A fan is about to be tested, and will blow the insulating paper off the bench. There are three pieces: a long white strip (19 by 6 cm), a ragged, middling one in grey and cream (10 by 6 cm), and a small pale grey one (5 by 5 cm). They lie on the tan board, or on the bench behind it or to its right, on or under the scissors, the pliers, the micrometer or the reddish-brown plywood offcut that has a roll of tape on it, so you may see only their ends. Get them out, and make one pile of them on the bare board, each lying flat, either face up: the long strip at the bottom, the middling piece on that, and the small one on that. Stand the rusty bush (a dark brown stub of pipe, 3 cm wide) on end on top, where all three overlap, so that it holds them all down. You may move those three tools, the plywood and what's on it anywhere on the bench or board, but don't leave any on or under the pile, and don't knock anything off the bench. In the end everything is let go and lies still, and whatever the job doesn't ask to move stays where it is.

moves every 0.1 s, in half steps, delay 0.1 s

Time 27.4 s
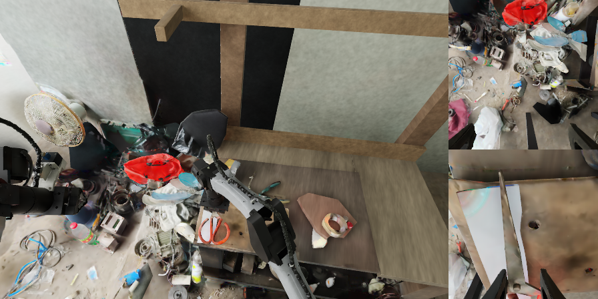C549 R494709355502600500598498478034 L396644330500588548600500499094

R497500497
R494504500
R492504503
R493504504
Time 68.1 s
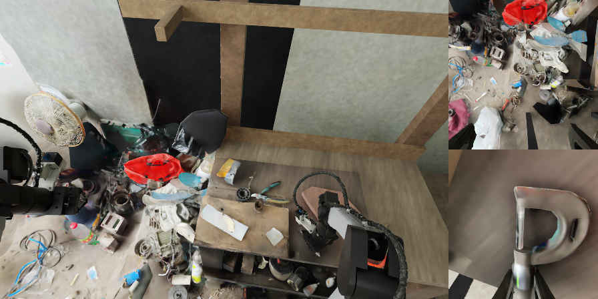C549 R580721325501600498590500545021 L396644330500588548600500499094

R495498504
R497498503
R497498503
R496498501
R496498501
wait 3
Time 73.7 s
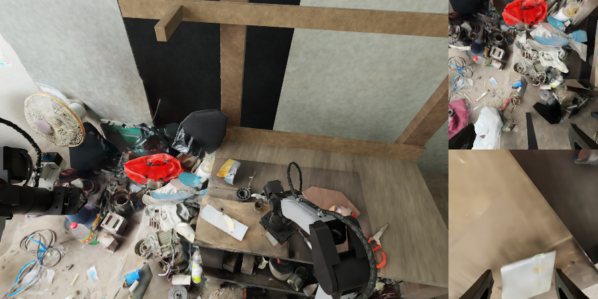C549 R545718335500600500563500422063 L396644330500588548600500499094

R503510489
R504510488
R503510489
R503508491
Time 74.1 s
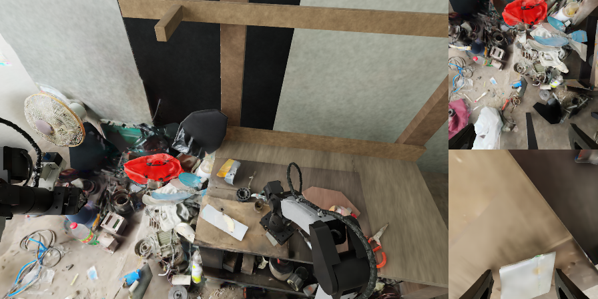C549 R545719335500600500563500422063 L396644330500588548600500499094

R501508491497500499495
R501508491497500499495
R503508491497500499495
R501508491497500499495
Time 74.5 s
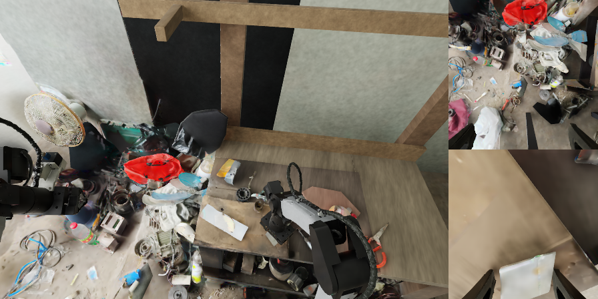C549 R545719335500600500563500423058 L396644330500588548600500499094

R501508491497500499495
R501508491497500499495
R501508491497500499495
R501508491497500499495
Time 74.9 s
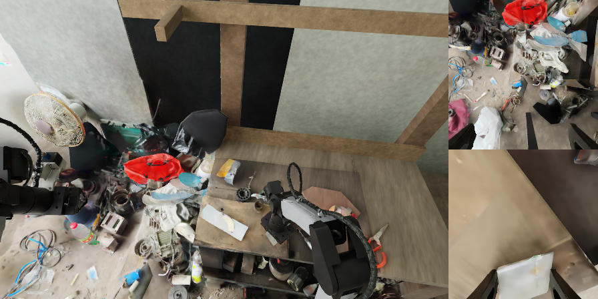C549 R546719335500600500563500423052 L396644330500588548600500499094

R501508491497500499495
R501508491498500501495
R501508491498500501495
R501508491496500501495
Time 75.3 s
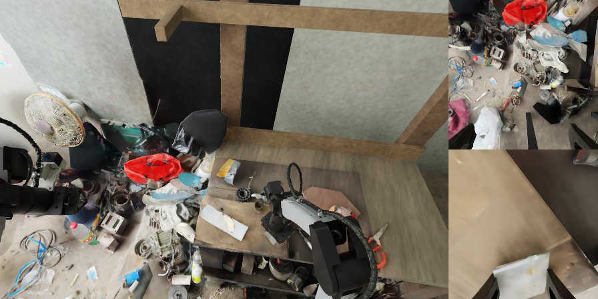C549 R546719335500600501563500423046 L396644330500588548600500499094

R499508492496500501495
R499508492498500501495
R499508492498500501508
R499508492
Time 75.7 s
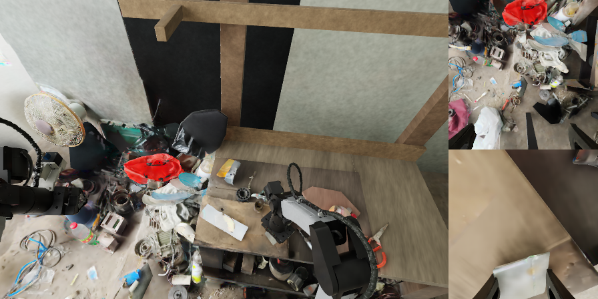C549 R546719335500600501563500423046 L396644330500588548600500499094

R499508492
R501508491
R499508492
R501508491
R499508492
R499508492
R499482492
R499458492
R478428499496496501500
R456400508498492501500
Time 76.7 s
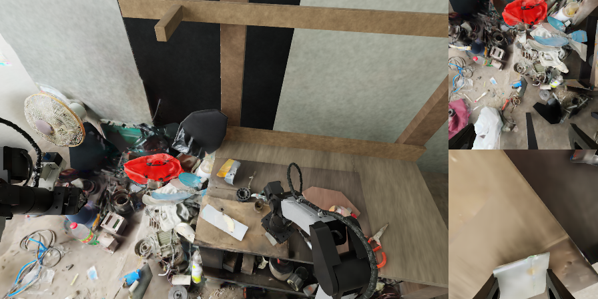C549 R546718334501600497563497423046 L396644330500588548600500499094

R410410532503482501500
R372438534503474501500
R352472531496470499500
R351496529493472498500
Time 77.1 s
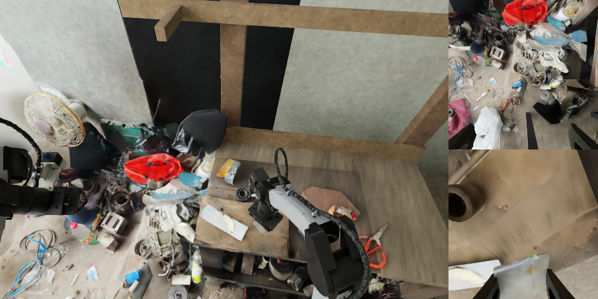C549 R528707342500600502574502433046 L396644330500588548600500499094

R358496531493474498500
R360488535496474499500
R398502524497482499500
R436526509496488499500
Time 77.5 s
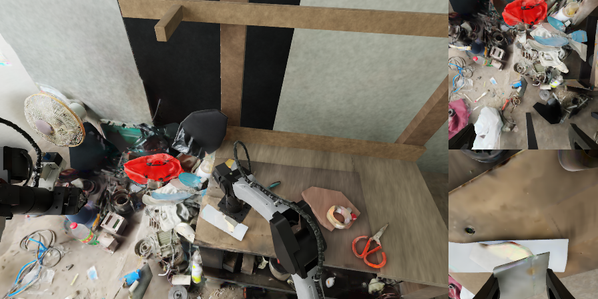C549 R506709349500600501583501444046 L396644330500588548600500499094

R480538490492496496500
R492536494
R493524498
R494520502
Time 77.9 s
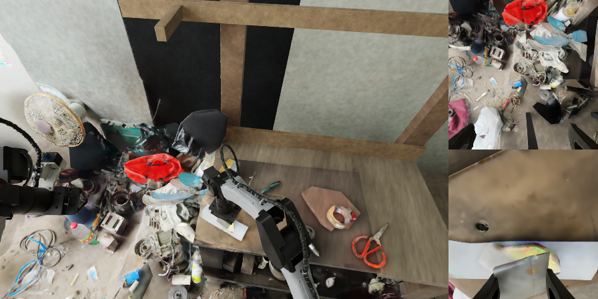C549 R502715349502600498585498448046 L396644330500588548600500499094

R494512502
R494506502
R494502502
R494500500
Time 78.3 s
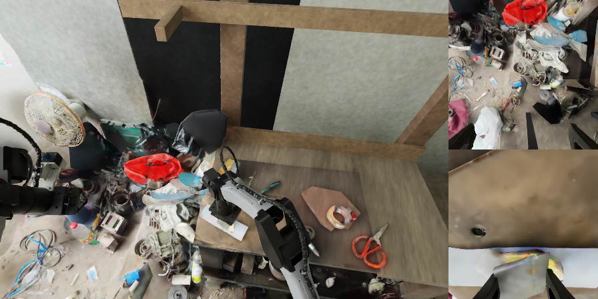C549 R502717349502600499585498448046 L396644330500588548600500499094

R496500499
R496500499
hold
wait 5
R498496501501500502515
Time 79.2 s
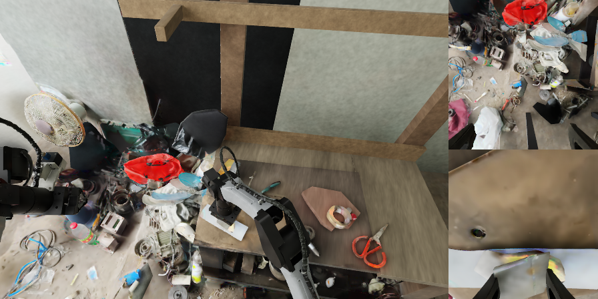C549 R502717349502600499585498447046 L396644330500588548600500499094

R498496501501500502515
R498472501501500502509
R498446501
R528430514501482502500
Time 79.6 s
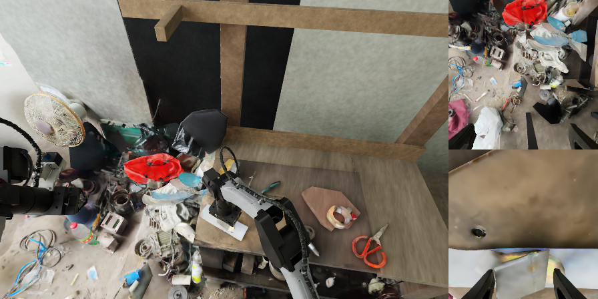C549 R501715349501600499585498447060 L396644330500588548600500499094

R560422522501462502500
R603440531500436500500
R633448544502420499500
R635454550505408503500
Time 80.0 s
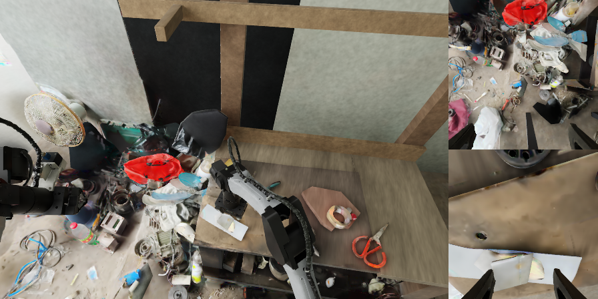C549 R510711354501600498592498461060 L396644330500588548600500499094

R629466543504402501500
R602472527504410501500
R578474518504422501500
R542474507504444501500
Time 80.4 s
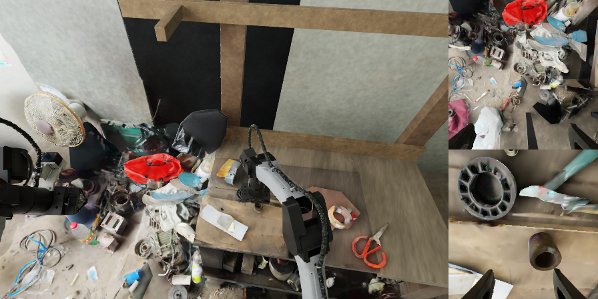C549 R530709362500600499600500497060 L396644330500588548600500499094

R519474500504464501500
R503472497504478501500
R501472496504486501500
R501472496504490501500
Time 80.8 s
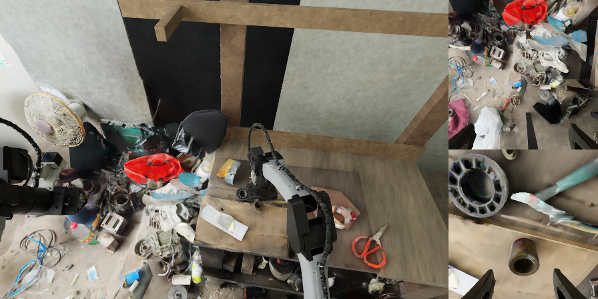C549 R534709363500600499599500514060 L396644330500588548600500499094

R501474496504494501500
R501474496504496501500
R501480496
R501492496
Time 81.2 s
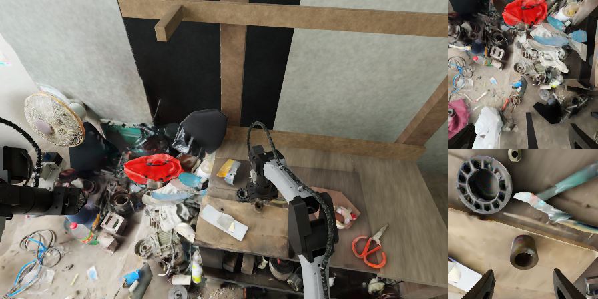C549 R534705363499600501599500517060 L396644330500588548600500499094

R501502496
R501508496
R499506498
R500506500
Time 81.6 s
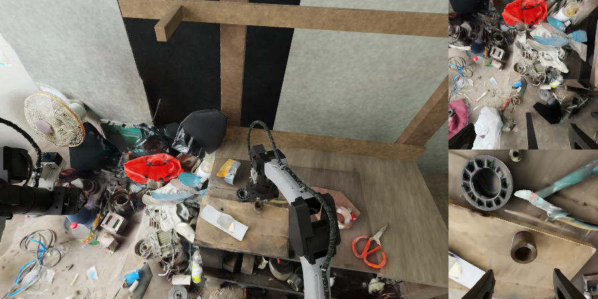C549 R534705363500600501599500517060 L396644330500588548600500499094

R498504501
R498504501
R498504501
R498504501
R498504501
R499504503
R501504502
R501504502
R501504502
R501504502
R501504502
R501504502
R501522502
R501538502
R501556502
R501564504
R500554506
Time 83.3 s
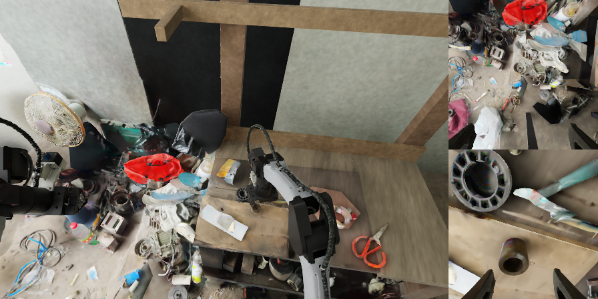C549 R535710362500600499599500517060 L396644330500588548600500499094

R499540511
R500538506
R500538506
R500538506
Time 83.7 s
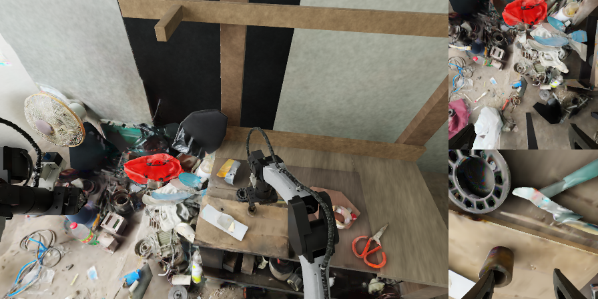C549 R535711362500600499599500517060 L396644330500588548600500499094

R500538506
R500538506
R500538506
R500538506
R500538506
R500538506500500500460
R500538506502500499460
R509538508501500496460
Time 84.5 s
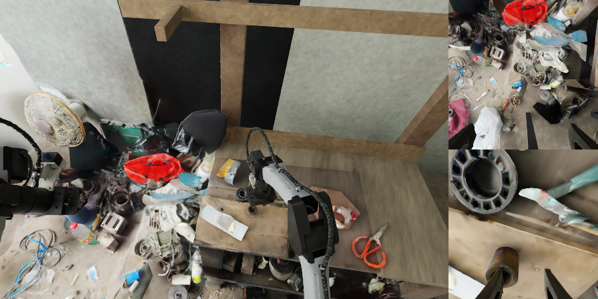C549 R532711362497600500598503518032 L396644330500588548600500499094

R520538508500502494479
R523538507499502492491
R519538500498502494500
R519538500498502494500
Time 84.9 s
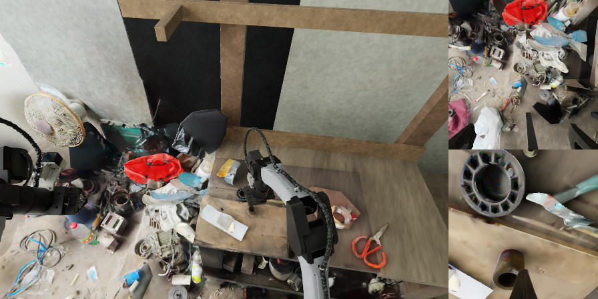C549 R531711362497600501598503519000 L396644330500588548600500499094

R519538500498502494500
R519538500498502494500
R519538500498502494500
R519538500498502494500
R519538500498502494500
R519538500498502494500
R519538500497502492500
R519538500496502493500
R519538500496502495500
R513516500498502494500
R508494499497502492500
R504480499496502493514
R497466499498502494510
R493470492499502498524
R489480485497502499515
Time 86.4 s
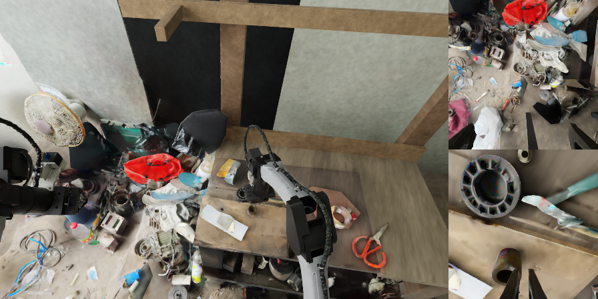C549 R532709363499600501598500518015 L396644330500588548600500499094

R487484481497502499527
R488484483500502500518
R489484485502500499528
R489484485503500501518
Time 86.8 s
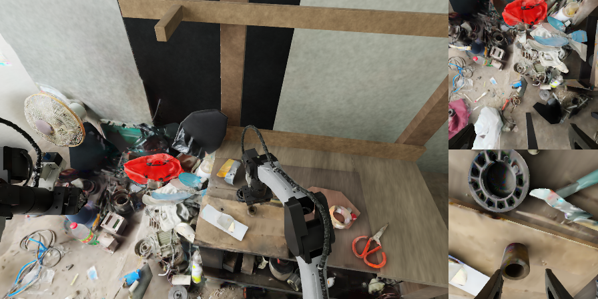C549 R530709361500600499598500518048 L396644330500588548600500499094

R492482488503500501510
R496478493
R497476499507502502500
R499476498507502502500
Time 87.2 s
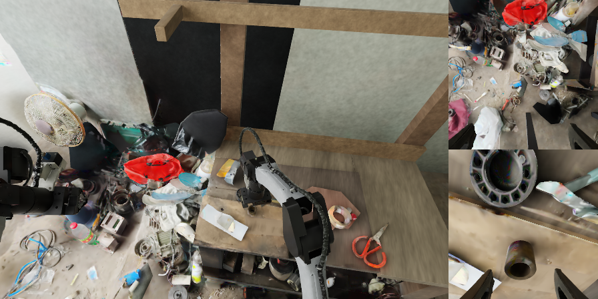C549 R529710360501600498598499518062 L396644330500588548600500499094

R497474499507500502500
R498472501507500502500
R497474505508500504500
R499484503
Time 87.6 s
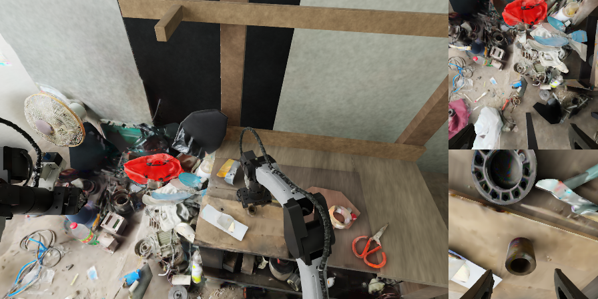C549 R529708359501600499598500517062 L396644330500588548600500499094

R500496500
R500504500
R500506500
R501504502
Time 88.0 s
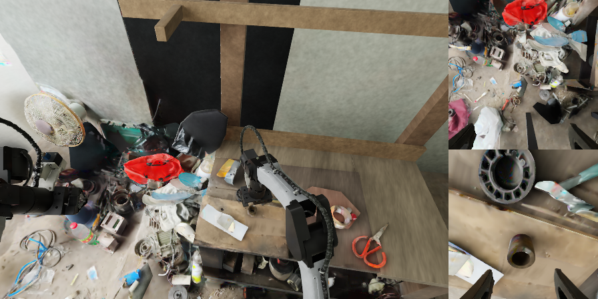C549 R529707360500600501598500517062 L396644330500588548600500499094

R498504501
R500504500
R500504500
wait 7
R497520497
R494536496499500496500
R496546495
R494550500
R492546503
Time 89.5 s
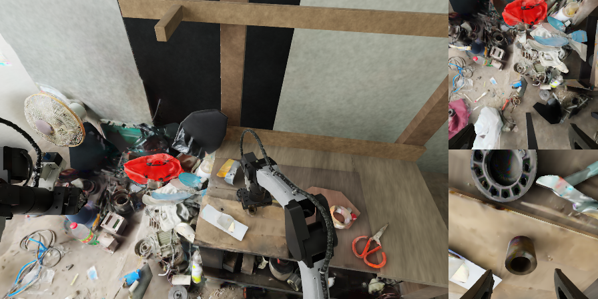C549 R529710358500600500599500517062 L396644330500588548600500499094

R496542506
R496530506
R495520504
R496514501
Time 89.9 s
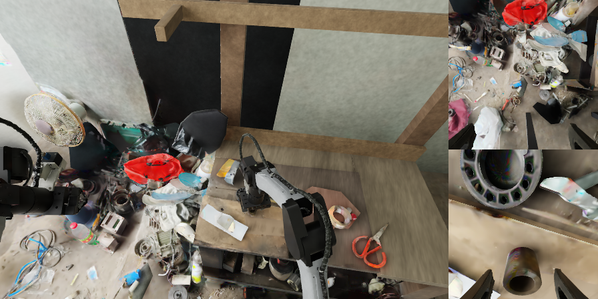C549 R528715359500600501599500517062 L396644330500588548600500499094

R497514499
R497514499
R499514496
R499512496
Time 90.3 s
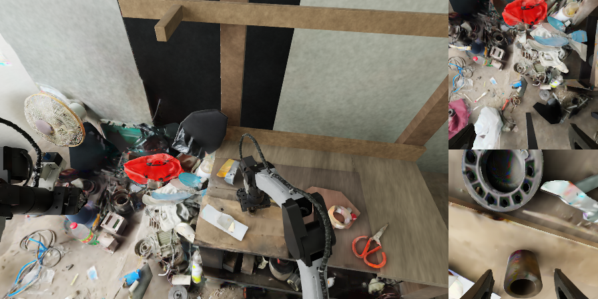C549 R528715359500600501599500517062 L396644330500588548600500499094

R499508498
R500504500499500498460
R501500502500500500460
R501500502500500500460
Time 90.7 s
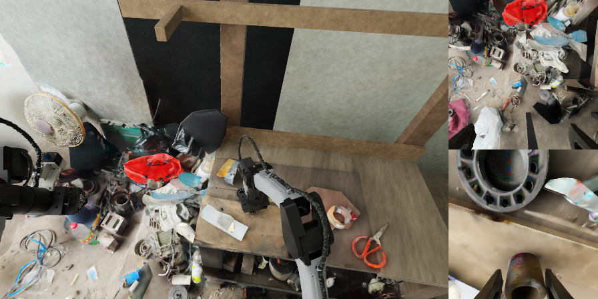C549 R528716359501600500598499517039 L396644330500588548600500499094

R501498502500500500467
R501498502501500502467
R500498500501500502467
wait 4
R500474500
R500450500
R472428491
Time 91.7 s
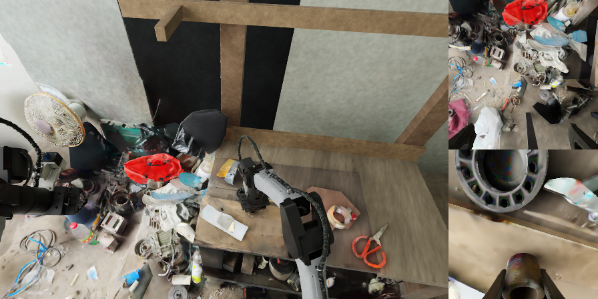C549 R528716358501600500598499517034 L396644330500588548600500499094

R444408483
R399422464
R368442445
R375472443
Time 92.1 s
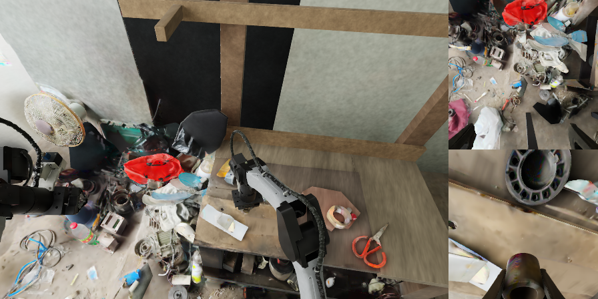C549 R518709356501600501598499519034 L396644330500588548600500499094

R393492452
R444514477498510501490
R479530494497510499490
R500530506500510500490
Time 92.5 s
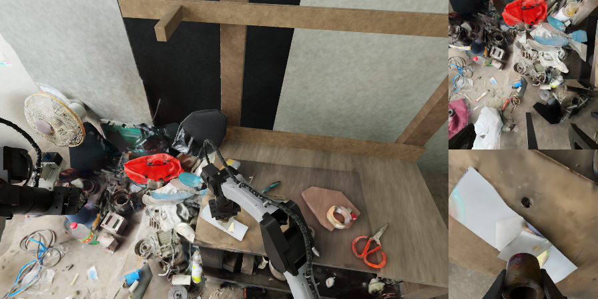C549 R501709348501600500598499522034 L396644330500588548600500499094

R503524508503506501490
R503520508
R501514508
R501512510
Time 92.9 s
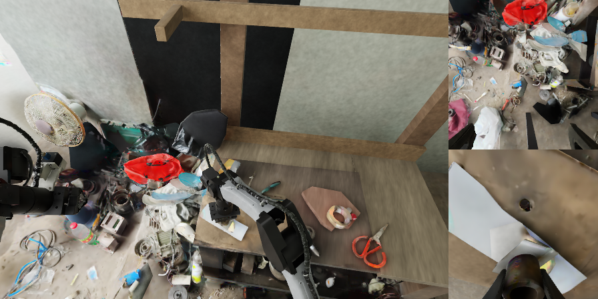C549 R501713348501600500598499520034 L396644330500588548600500499094

R503516508
R504512505
R504508505
R504506505
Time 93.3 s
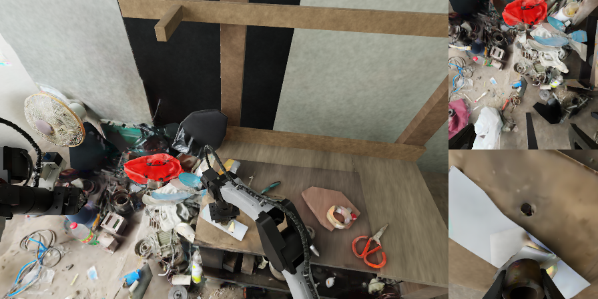C549 R501715348500600500598499520034 L396644330500588548600500499094

R505506503
R505506503
R505506503
R505506503
R505506503
R505506503
R505506503
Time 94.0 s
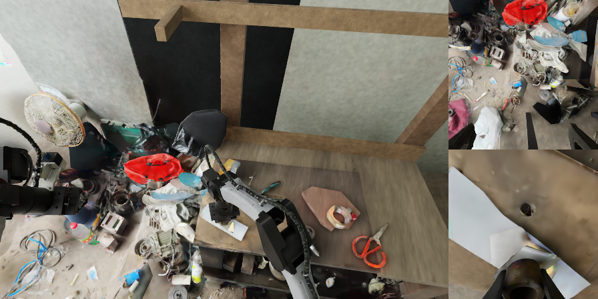C549 R501715348500600500598500519034 L396644330500588548600500499094

R504506501
R504504501
R504504501
R504504501
R504504501
R504504501
R504504501499500498519
R504504501499500498519
R504504501499500498518
R497492499
R493486498
